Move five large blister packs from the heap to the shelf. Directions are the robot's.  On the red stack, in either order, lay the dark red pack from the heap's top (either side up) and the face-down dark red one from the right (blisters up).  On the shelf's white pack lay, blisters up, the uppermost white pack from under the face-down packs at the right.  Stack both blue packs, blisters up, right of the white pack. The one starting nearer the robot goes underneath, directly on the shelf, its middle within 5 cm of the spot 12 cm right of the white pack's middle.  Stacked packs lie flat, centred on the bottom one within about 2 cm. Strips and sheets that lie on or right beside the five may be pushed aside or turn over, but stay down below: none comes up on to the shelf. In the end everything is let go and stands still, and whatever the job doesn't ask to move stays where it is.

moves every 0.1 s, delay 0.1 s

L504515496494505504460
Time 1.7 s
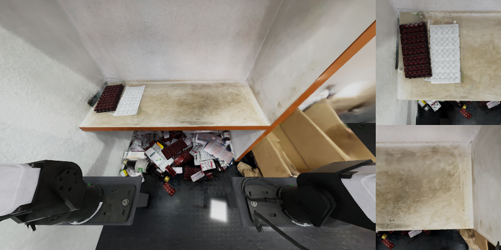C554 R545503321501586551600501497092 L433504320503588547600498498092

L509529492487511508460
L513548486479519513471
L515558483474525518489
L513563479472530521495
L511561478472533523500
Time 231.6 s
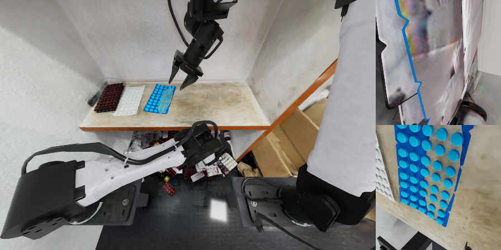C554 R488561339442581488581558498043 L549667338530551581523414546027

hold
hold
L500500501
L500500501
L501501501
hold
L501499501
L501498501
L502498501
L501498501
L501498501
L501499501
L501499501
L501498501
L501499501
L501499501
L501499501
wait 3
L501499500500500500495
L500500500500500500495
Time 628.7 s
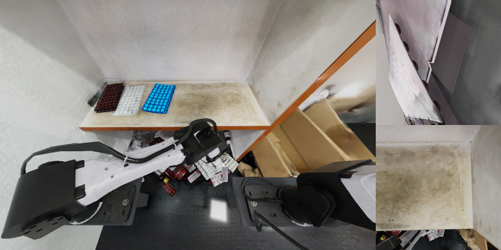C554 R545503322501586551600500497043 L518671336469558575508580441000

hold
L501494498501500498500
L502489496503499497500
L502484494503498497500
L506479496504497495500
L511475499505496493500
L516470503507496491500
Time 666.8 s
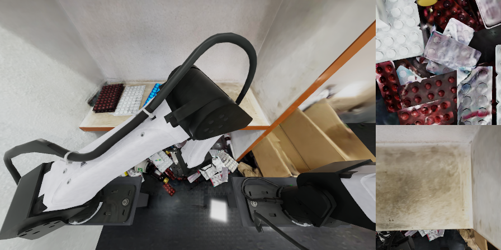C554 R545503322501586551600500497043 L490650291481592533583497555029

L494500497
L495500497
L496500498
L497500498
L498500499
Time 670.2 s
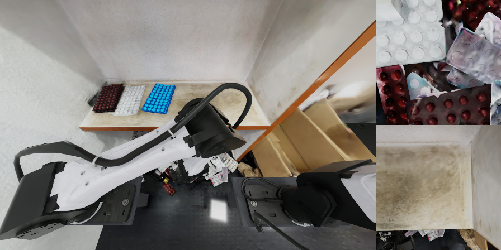C554 R545503322501586551600500497043 L485662289474590535579499561029

L499514499
L499514499
L500514500
L500509500
L500504500
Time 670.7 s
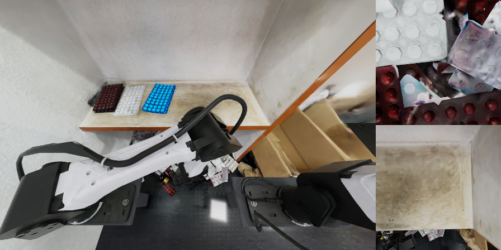C554 R545503322501586551600500497043 L485668289473590536579500561029

L500504502500502500500
L500504505500504501500
L499503507501505502500
L498503508501506502500
L498504509501507501500
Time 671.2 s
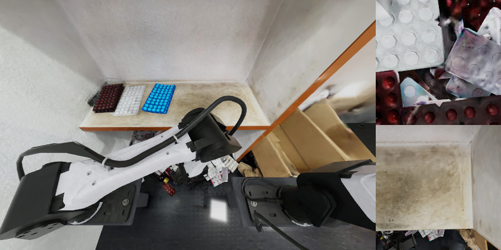C554 R545503322501586551600500497043 L485668290472588538581500558029

L498503510500507501500
L497503507499505501500
L496504506499505502500
L497504507499505502500
L496504506499504501500
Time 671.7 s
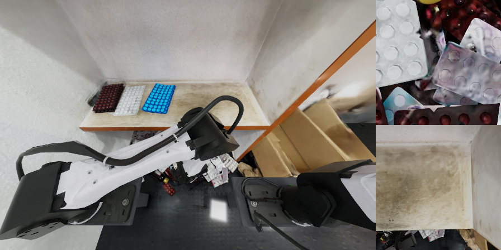C554 R545503322501586551600500497043 L485668294475587543585499552029

L495504506499504502500
L495504507499505502500
L495504505499504501500
L495504502498502501500
L496504499
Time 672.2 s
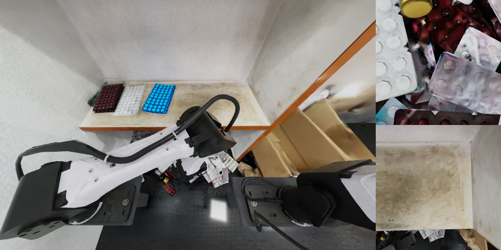C554 R545503322501586551600500497043 L486668297476585547588499548029

L496504499
L496504499
L495504498
L496504498
L497504497
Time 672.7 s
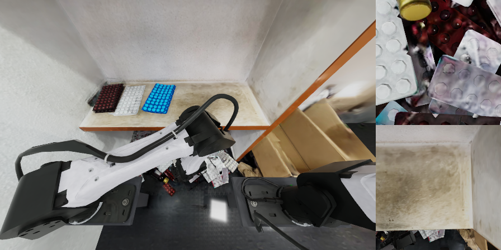C554 R545503322501586551600500497043 L485668297476585547588499547029

L498503497
L498503497
L498503497
L498502497
L499502497
L499502497
L499502497
L499502497
L499502497
L499502498
L499502498
L500502497
L500502497
L501502500
L503502502500500500500
L504502504
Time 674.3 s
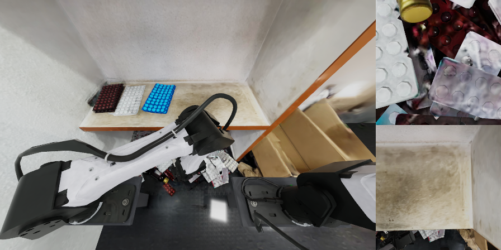C554 R545503322501586551600500497043 L485668298476585546588500547029

L507501506
L509501508501500500500
L511501509
L511501510503500499500
L511501511503500499500
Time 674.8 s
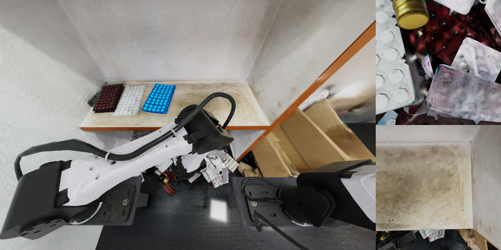C554 R545503322501586551600500497043 L485668299473584547588502547029

L509501509
L509500509
L509500510502500499500
L509500508
L509500509503500499500
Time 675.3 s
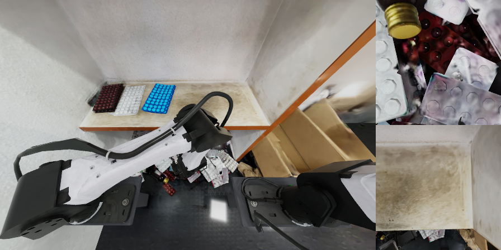C554 R545503322501586551600500497043 L485669302472583549588502547029

L509499510503500499500
L509499509
L509499507
L508499504
L508499504
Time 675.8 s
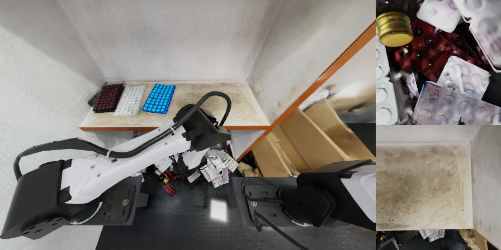C554 R545503322501586551600500497043 L486669304471581550588502547029

L508499503
L508499503
L508499503
L508499503
L507498503
L505498502
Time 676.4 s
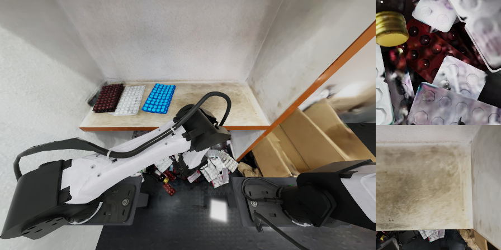C554 R545503322501586551600500497043 L486669305472581551588501547029

L504498501
L504498501
L503498501
L503498501
L502498501
L502498501
L502498501
L502498501
L502498501
L502498501
L502498501
L502498501
L502498501
L502498501
L502489499
L501480496499500499500
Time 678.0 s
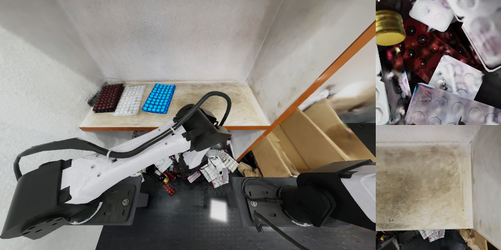C554 R545503322501586551600500497043 L487669305473582550588501547029

L501474492497501498500
L500473488497502498500
L500476483495503498500
L501479479495503497500
L501484483496502498500
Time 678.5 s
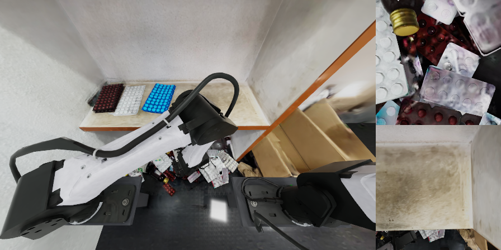C554 R545503322501586551600500497043 L488660299476587543588501547029

L501489488497502498500
L500493492
L498493493499502500500
L498493493500502500500
L499492494500502499500
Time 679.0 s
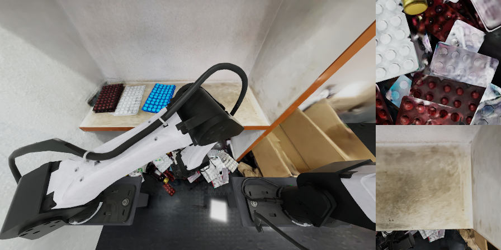C554 R545503322501586551600500497043 L488657294480591537589501546029

L500494497
L499495500
L499496502503501502500
L498496503503502502500
L499496504504502501500
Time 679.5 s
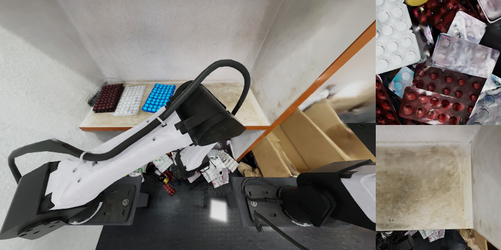C554 R545503322501586551600500497043 L489656292482592535589500546029

L499496504504502501500
L498496503503502502500
L498497503503501502500
L498498503502501502500
L498499502
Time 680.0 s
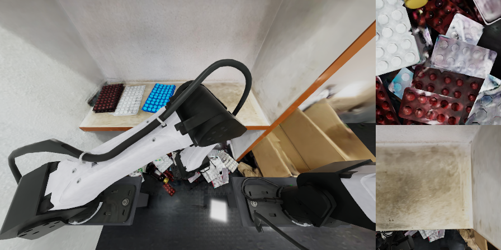C554 R545503322501586551600500497043 L489655292482591537589499545029

hold
hold
hold
hold
L514501494494502497478
